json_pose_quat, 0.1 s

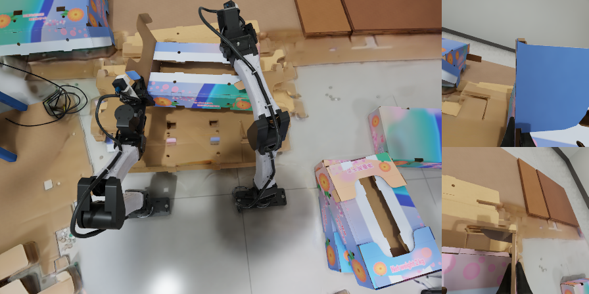R 526 -201 346, 75 -45 -49, -11 -81 57, 3. L 400 184 285, 99 -11 9, -13 -94 30, 3. Camera -151 -29 1017, 36 -6 -93, -8 -100 3
{"right": {"position": [0.526, -0.201, 0.346], "rotation": [0.299, 0.859, 0.075, 0.408], "gripper": 0.003}, "left": {"position": [0.400, 0.184, 0.285], "rotation": [0.153, 0.673, 0.066, 0.721], "gripper": 0.003}}

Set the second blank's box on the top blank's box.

{"right": {"position": [0.528, -0.196, 0.342], "rotation": [0.291, 0.862, 0.079, 0.407], "gripper": 0.000}, "left": {"position": [0.399, 0.185, 0.300], "rotation": [0.156, 0.658, 0.065, 0.734], "gripper": 0.000}}
